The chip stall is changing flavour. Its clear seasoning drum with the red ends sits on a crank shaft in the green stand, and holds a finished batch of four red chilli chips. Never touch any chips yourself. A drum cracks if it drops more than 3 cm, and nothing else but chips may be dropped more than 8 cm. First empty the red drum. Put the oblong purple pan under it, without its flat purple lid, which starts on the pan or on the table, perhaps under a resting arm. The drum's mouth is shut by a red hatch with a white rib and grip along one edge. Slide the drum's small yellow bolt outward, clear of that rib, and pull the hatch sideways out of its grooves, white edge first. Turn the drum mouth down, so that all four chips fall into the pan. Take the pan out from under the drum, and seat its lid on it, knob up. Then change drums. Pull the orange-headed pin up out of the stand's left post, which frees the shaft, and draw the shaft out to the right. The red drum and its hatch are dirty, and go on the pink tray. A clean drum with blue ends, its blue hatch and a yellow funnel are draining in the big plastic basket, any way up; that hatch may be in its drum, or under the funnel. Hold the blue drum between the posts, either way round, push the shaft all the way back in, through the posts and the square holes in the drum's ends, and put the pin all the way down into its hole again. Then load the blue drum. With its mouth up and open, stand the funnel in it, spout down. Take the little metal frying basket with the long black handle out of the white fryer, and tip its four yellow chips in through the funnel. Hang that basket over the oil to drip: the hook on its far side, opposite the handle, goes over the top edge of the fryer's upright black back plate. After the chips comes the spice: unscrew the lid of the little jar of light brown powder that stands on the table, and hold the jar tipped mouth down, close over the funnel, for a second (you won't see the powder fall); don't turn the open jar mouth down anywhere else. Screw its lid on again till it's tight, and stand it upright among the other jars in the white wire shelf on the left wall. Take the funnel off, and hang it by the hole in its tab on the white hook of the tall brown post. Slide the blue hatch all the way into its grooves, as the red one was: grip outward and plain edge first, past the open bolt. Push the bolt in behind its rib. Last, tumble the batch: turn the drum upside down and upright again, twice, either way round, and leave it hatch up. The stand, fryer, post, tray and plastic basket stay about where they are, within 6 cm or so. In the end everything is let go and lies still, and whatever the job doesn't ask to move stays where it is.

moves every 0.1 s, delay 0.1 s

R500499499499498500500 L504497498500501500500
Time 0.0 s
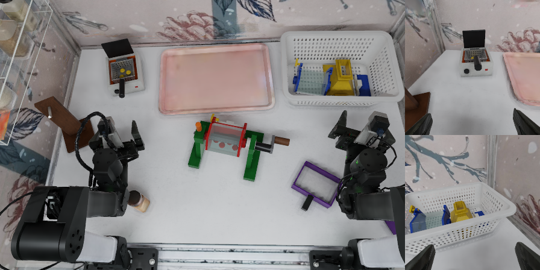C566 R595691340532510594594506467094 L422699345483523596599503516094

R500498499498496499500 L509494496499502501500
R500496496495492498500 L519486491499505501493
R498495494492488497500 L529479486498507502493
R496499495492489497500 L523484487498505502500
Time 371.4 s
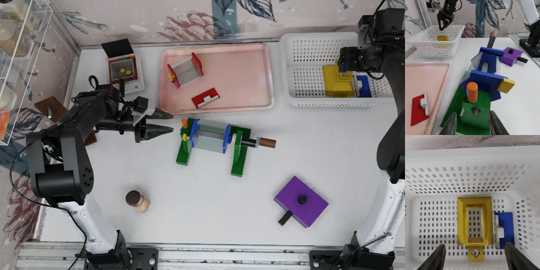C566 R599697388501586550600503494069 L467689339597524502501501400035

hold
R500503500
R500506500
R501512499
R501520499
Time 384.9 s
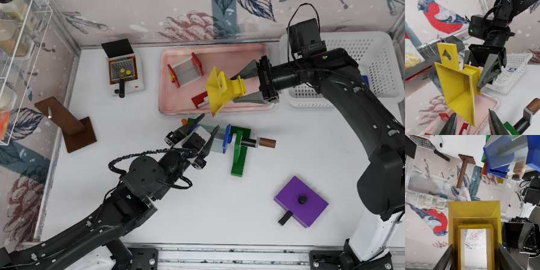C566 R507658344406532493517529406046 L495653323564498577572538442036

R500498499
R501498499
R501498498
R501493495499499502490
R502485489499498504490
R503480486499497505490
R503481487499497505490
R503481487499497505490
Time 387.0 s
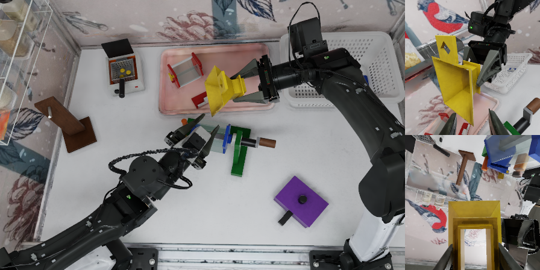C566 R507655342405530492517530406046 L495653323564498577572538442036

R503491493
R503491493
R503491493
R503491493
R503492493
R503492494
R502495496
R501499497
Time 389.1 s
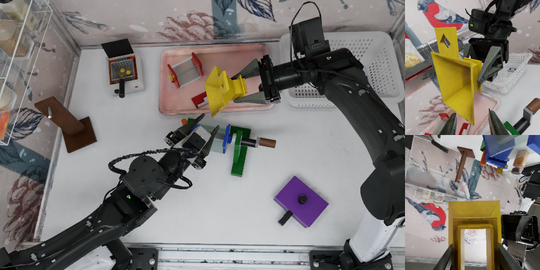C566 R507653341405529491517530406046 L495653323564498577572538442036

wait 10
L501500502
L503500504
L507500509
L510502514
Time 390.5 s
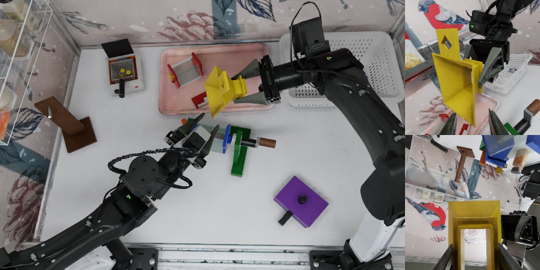C566 R507653340405529491518530406046 L495652323564497577572538442036

L511503517
L509501515
L508499512
L506498510
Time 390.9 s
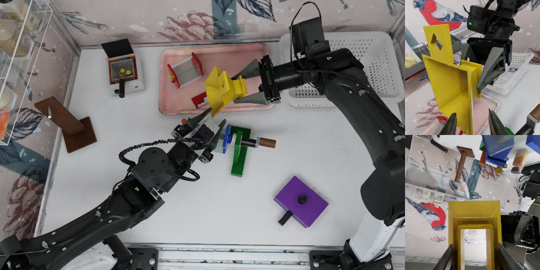C566 R507653340405529491518530406046 L499653327564499577571539441036

L505499510
L504501510
L504501511500500498500
L504501510
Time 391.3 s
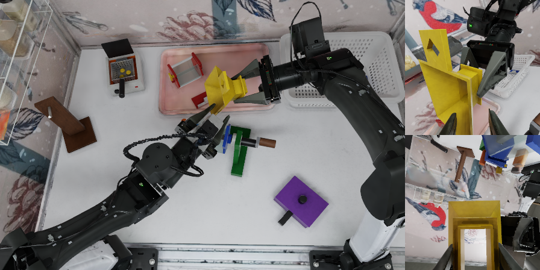C566 R507653340405529491518530406046 L501652329564498577571539441036

L503501509
L501501506
L500501505
L500502505
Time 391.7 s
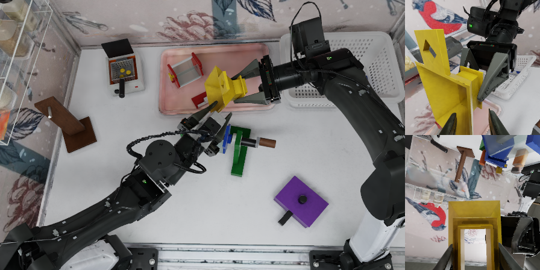C566 R507653340405529491518530406046 L502652330564498577571538442036

L500502505
L500502504
L499503504
L499503504
L499503504
L499503504
L499503504
L500503503
L500503502
hold
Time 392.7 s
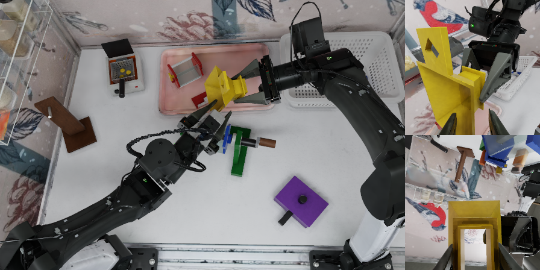C566 R507653340405529491518530406046 L502652331564497577572538442036

hold
hold
hold
L500502501500500501464
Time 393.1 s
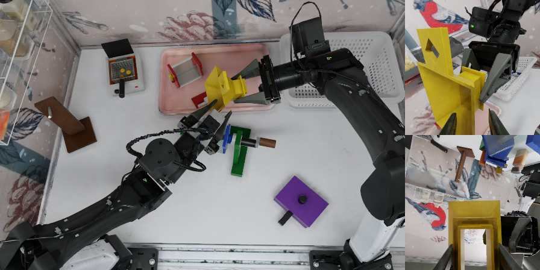C566 R507653340405529491518530406046 L502652331564497577572537442036

L500502500500500501464
L500502500500500501486
hold
hold
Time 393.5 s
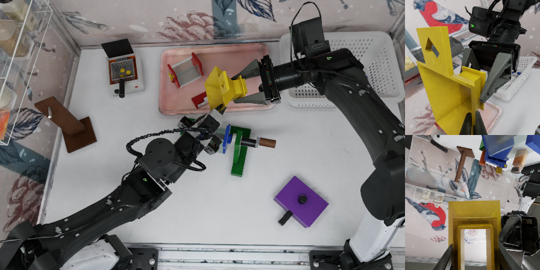C566 R507653340405529491518530406046 L502652331564497577572537441002

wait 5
R500500500500500500525
R500500500500500500525
R500500500500500500523
hold
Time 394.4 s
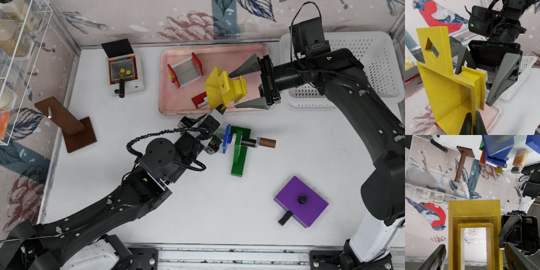C566 R507653340405528491518530406069 L502652331564497577572538441002

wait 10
R504499501 L498500500499500502499
R508498501 L497501500499500504499
R518495502 L493502499497499511499
R527491504 L489499499497499515499
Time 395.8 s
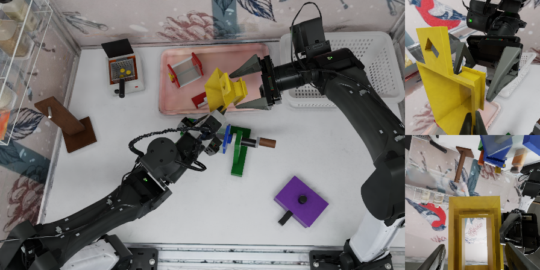C566 R508653340405529491517528406069 L502655331564502577570539440002

R530489505 L485495500496498520499
R528493503 L484494500496498523499
R519503501497497500500 L483500500494498526499
R513508500495497500500 L482507499493498528499
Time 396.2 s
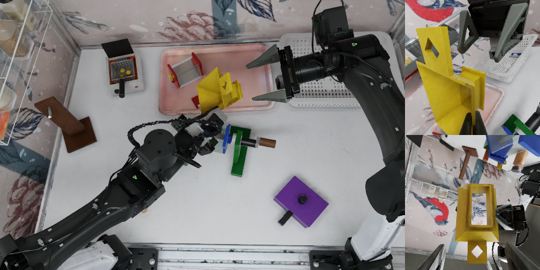C566 R517647342404528494515533407069 L499654331562516577562550440002

R507510499496497500500 L480511499492497530499
R503508499497498500500 L478511499492497530499
R501506501 L477509499492496530499
R500505503 L476510499492496530499
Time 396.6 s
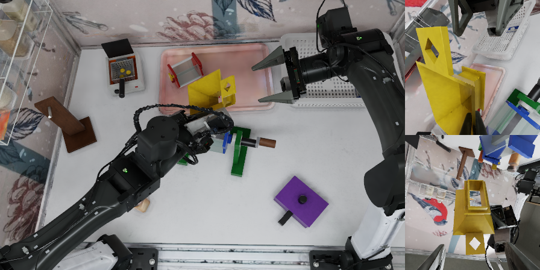C566 R520648341405529492517531406069 L495655331554536576547562437002

R500505504 L476514499492496531499
R500505504 L476516498491497531499
R500505504 L476515498491497531499
R500505504 L476512498492497531499
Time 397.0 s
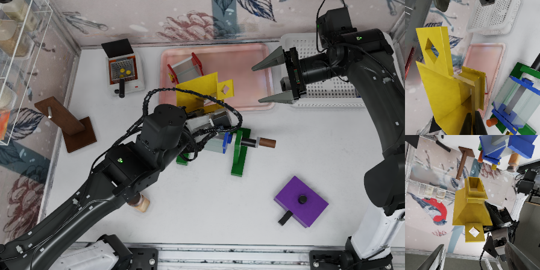C566 R520648340405529492517531407069 L489658331539554575530569434002

R500505504 L481511493494498530499
R500505505 L487510488495501529499
R500505504 L500509479497506527499
R500504504 L507506476500509524499
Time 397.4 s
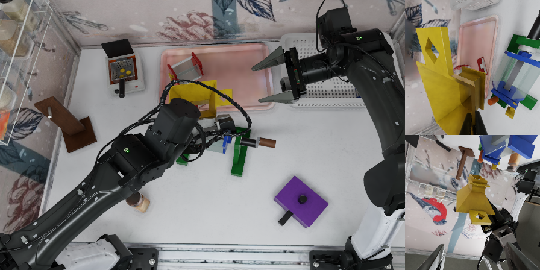C566 R520648341404528491518531407069 L486661329523566571510571431002

R500504504 L506503480501507518499
R500504504 L505505486502506514499
R500504504 L504505491502504511499
R500504504 L505506493502503509499
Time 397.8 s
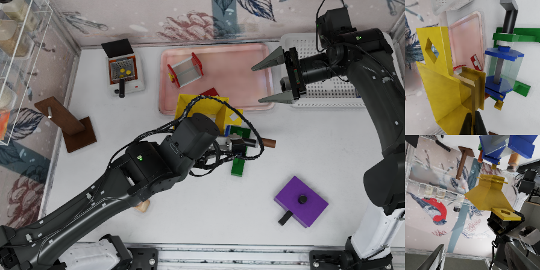C566 R520648341404528491518531407069 L489663322519569569491572431002

R500504504 L503510496501502507499
R500504504 L499512500501500505499
R500504503 L497514502501499504499
R500503502 L499513502
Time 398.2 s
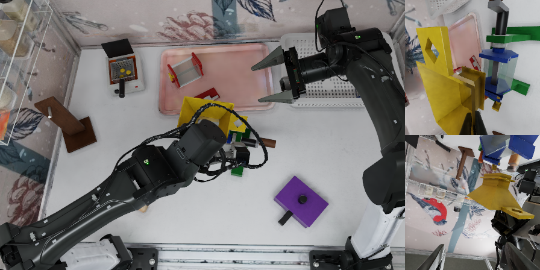C566 R520649341404528491518531406069 L491666321518570569484571432002

L500507503
L500506503
L500507503
L499508503
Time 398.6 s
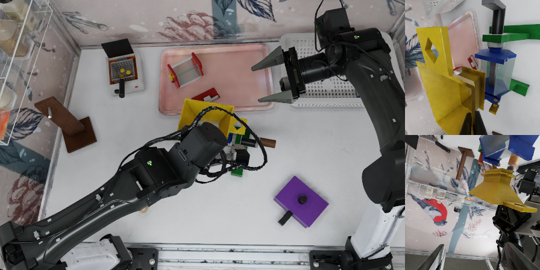C566 R520649341404528491518530406069 L491668321518570569484571432002

L499505503
L499502503
L499501503
L498502502
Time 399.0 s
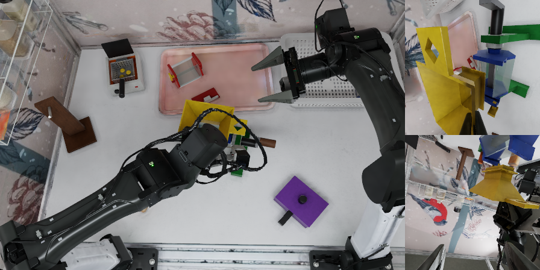C566 R520649341404528491518530406069 L491670321518570569483572432002

L498503502
L498503502
L498503502
L498502502
L498502502
L498502502
L498503501
L498502501
L498503501
L498503501
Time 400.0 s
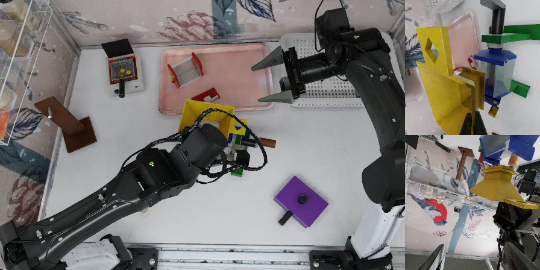C566 R520649342404528491518530406069 L491670321518569570484572433002

L498502501
L499502501
L499502501
L499502501
L499502501
L499502501
L499502501
L499502501
L499502500
hold
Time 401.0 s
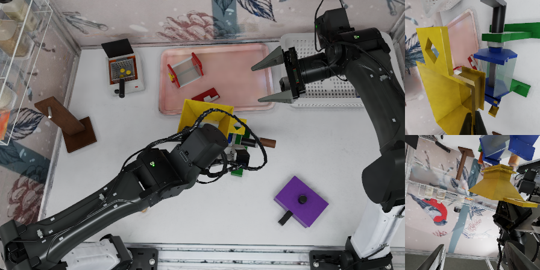C566 R520649342404528491518530406069 L490670321517569570483572433002

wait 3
L501501500
L501502499
L501505498501500499499
L501507497502501499499
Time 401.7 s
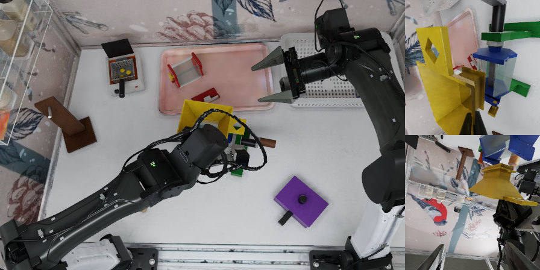C566 R520649342404528491518530406069 L490671321516569570483572433002

L502508496503501499499
L502503497504501497499
L502496499505501496499
L502494501504500496499
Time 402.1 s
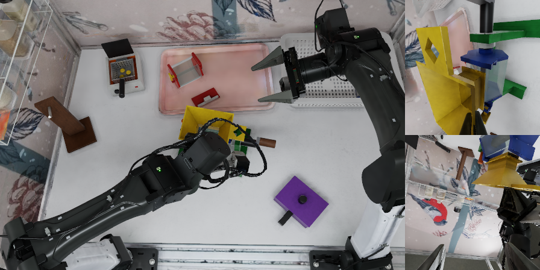C566 R520649342404528491518530406069 L490677320515570570481572433002

L502493502504500496499
L502496502503500497499
L501499501502500498499
L500498501
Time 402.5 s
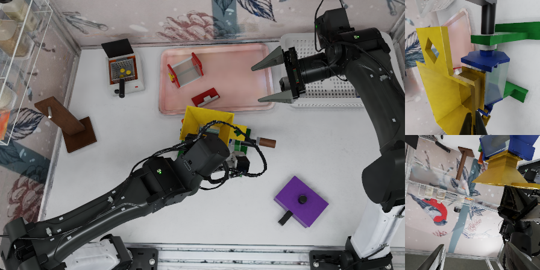C566 R520649342404528491518530406069 L491677321516568571483573434002

L500497501
L500496500
L500495500
L500495500
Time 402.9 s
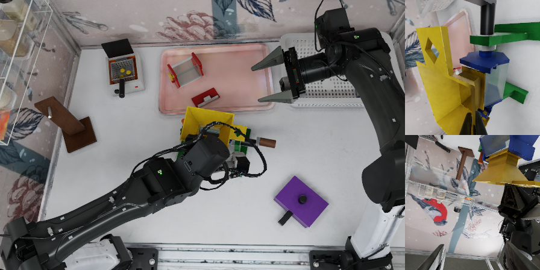C566 R520649342404528491518530406069 L491678321517568572483574434002

L500495500
L500495500
L499495500
L499495500
L499495500
L499495500
L499495500
L500495500
L500496500
L500497500
L500498500
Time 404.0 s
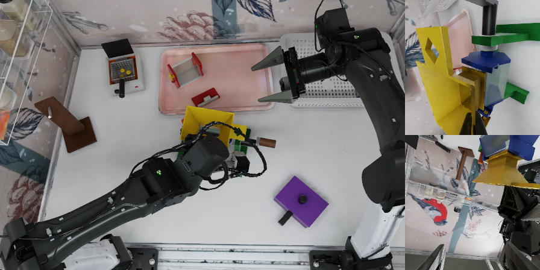C566 R520649342404528491518530406069 L491677321517567572484574435002

L500498500
L500498500
L500498500
L500498500
L500498500
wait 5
L500500500
L500502501
L500503501
L500505501
L499507501
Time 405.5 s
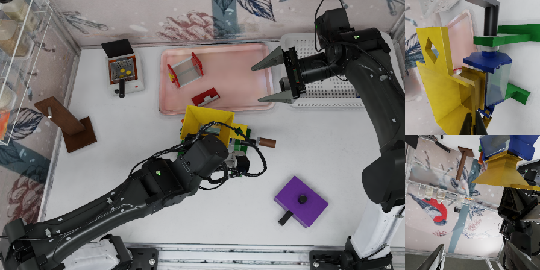C566 R520649342404528491518530406069 L491677321518566573484575436002

L499508501
L500508502500501500499
L500506502
L500505501
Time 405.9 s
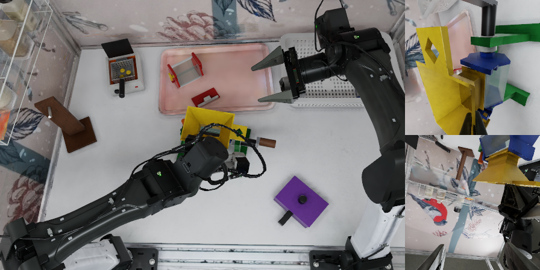C566 R520649342404528491518530406069 L491679321518566573483575436002

L501503501
L500502501
L500502500
L500503500
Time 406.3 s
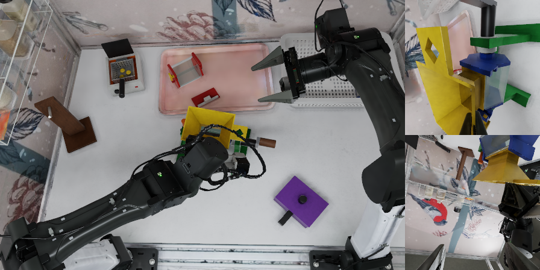C566 R520649342404528491518530406069 L491679321519566573483575436002

L500503500
L500503500
L500503500
L500503500
L500502500
L500502500
L500502500
L500502500
hold
L500502500499500500531
L500502500499500500531
L500502499499500500521
L499502499
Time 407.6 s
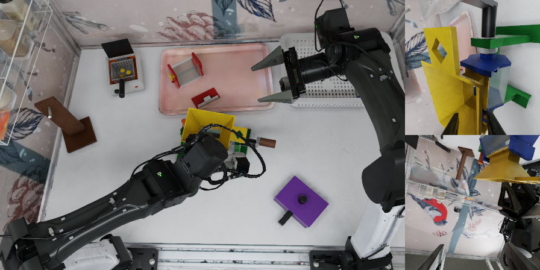C566 R520649342404528491518530406069 L492679321519566573484576436031

L499502499
L499503499
L498500495
L498497492
L496489484
L493483477
L488478478499496497500
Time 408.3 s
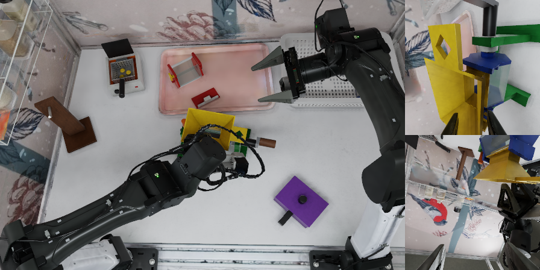C566 R520649342404528491518530406069 L491678320520566573484575436032

L484474485500493493500
L477475498500488488500
L474477507500485484500
L473479513500483481500
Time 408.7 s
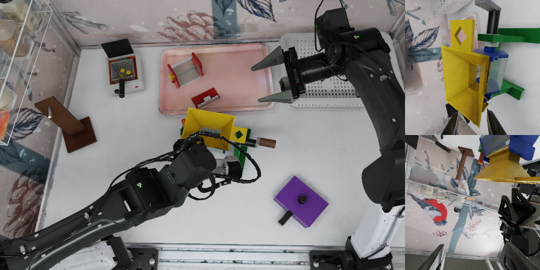C566 R520649342404528491518530406069 L486670316522563574495577436032

L474482514500483479500
L478484514500484478505
L479486514500485477505
L480489515500485477505
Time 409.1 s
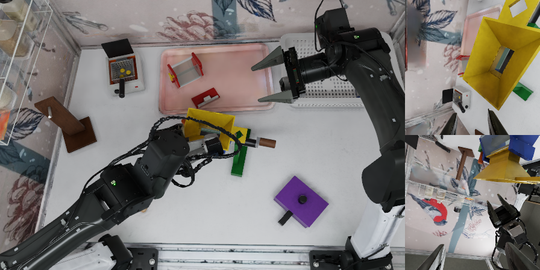C566 R520649342404528491518530406069 L477663322520557580523577440035

L480492516500485477500
L480496517501485476500
L479499519501485476500
L478504520502485476500
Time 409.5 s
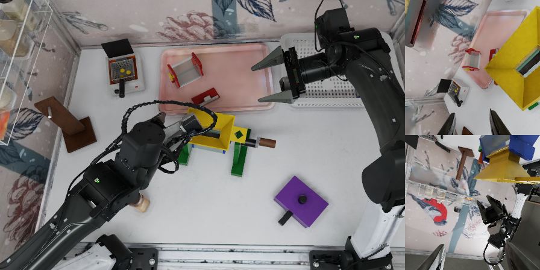C566 R520649342404528491518530406069 L468660328516552584549569447038

L478506522504486476500
L477511523505486476500
L476512524506486476500
L487505518506491481500
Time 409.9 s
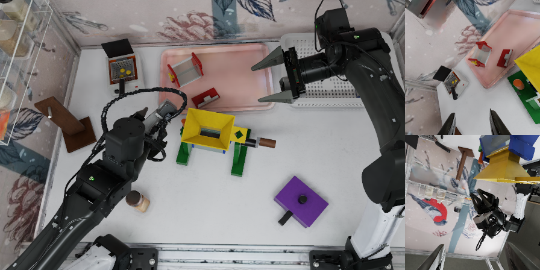C566 R520649342404528491518530406069 L457665335510548587571558460038

L488506519507492482506
L486510521508491482506
L484514520506491484500
L483519521506491485500
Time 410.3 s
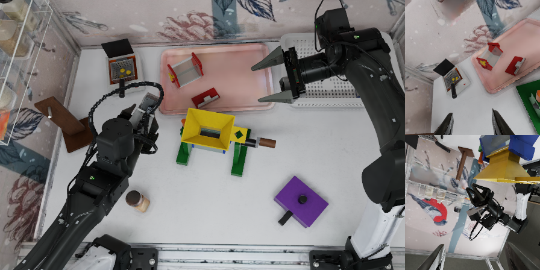C566 R520649342404528491518530406069 L450669340506541591584547473043

L484519523507491485500
L482521523507491485500
L481523524508490484500
L480521524509490484500
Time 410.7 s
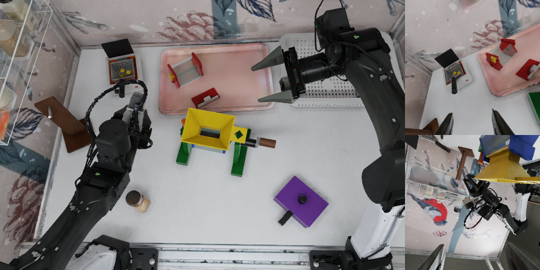C566 R520649342404528491518530406069 L442678346500538592592537485043

L480520524510490484500
L479519525510490484505
L479519525511490484505
L479518525511490484500
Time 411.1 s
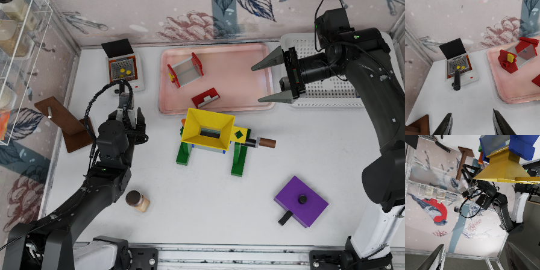C566 R520649342404528491518530406069 L434688352493535594597525498047

L479519524511490485500
L480516523510490486500
L483513520510491487500
L486509518509493489500
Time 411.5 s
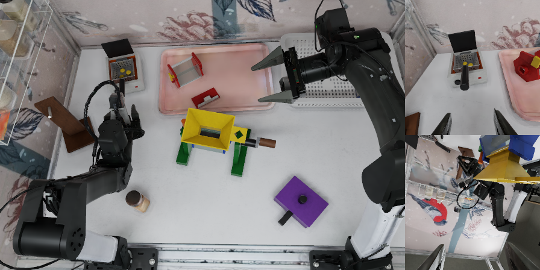C566 R520649342404528491518530406069 L426697359486531594599512511048

L490502520508495492500
L492499521507497494500
L495497520506498496500
L496500517504499497500
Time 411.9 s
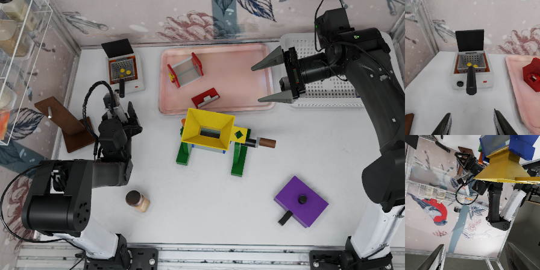C566 R520649342404528491518530406069 L423700363483527595598504517048

L497504514
L498505513
L499505512500500498500
L500505512
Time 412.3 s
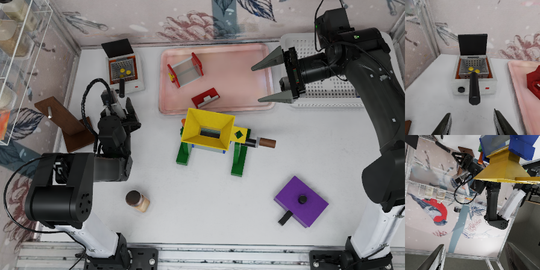C566 R520649342404528491518530406069 L422700366482525595598502519048

L500506512
L500507509
L500508506
L501507505
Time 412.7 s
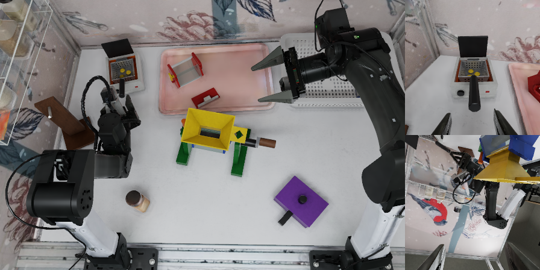C566 R520649342404528491518530406069 L421700368481525595598501519048

L501507505
L501507505
L502507505
L501507505
L501506505
L501506505
L501506505
L502507505
L502506505
L501506504
L501505503
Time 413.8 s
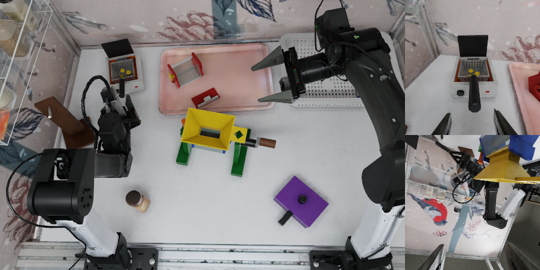C566 R520649342404528491518530406069 L421700368482525595598501519048

L501504503
L501505503
L501505503
L501505503
L501505503
L501505503
L501504502
L501501502
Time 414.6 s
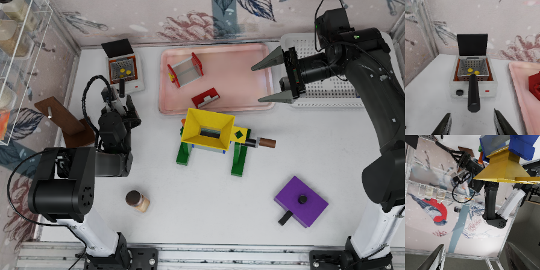C566 R520649342404528491518530406069 L421701369482526595598501518048

hold
hold
hold
hold
